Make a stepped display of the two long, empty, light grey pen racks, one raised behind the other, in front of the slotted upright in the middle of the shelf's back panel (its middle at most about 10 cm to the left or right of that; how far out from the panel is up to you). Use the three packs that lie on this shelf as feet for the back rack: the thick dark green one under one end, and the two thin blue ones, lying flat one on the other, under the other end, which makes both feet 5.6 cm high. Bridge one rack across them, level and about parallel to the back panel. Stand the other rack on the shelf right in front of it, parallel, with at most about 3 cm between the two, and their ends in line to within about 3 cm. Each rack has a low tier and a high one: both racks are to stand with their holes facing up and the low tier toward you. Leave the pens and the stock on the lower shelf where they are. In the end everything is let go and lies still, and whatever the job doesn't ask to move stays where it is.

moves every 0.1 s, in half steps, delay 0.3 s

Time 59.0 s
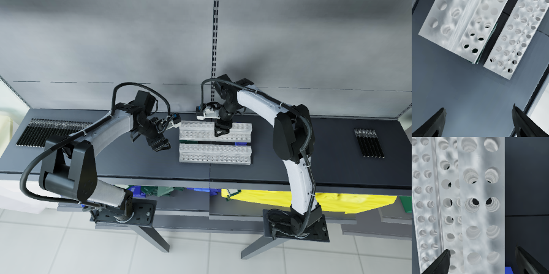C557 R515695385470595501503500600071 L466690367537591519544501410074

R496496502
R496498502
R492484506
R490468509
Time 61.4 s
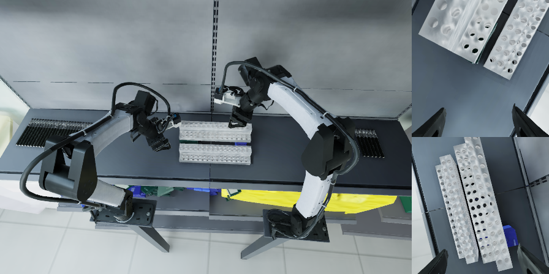C557 R528668378461592511525499597075 L466690367537591519544501410074

R500494502
R498494504
R498494504
R498494504
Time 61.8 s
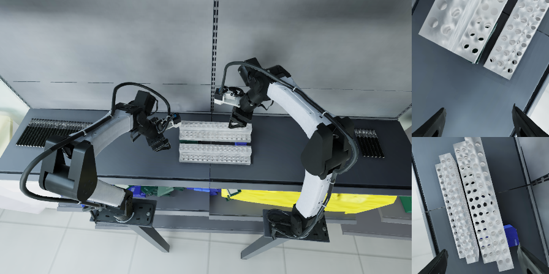C557 R529668378462592510525499597075 L466690367537591519544501410074

hold
hold
hold
hold
hold
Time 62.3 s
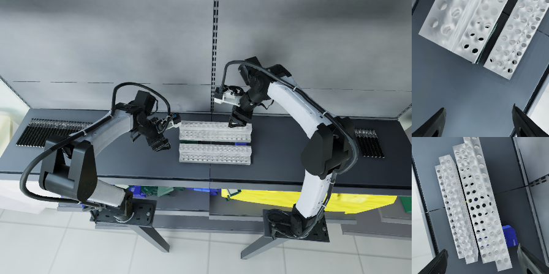C557 R528667378461592511525499597075 L466690367537591519544501410074

hold
hold
hold
hold
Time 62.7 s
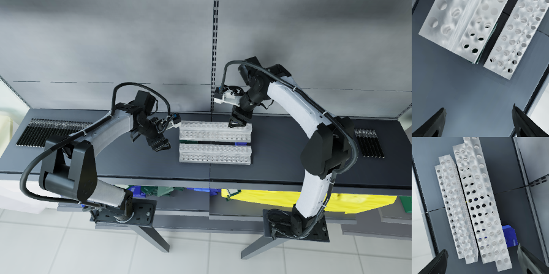C557 R528667378461592511525499597075 L466690367537591519544501410074

hold
hold
hold
hold
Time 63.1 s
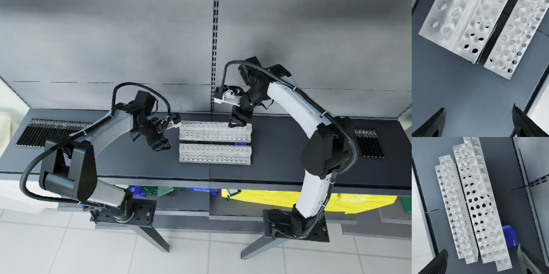C557 R528667378461592511525499597075 L466690367537591519544501410074

hold
hold
hold
hold
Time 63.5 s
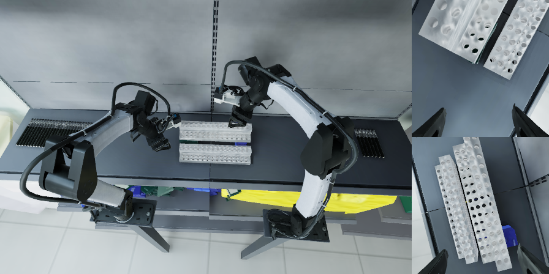C557 R528667378461592511525499597075 L466690367537591519544501410074

done
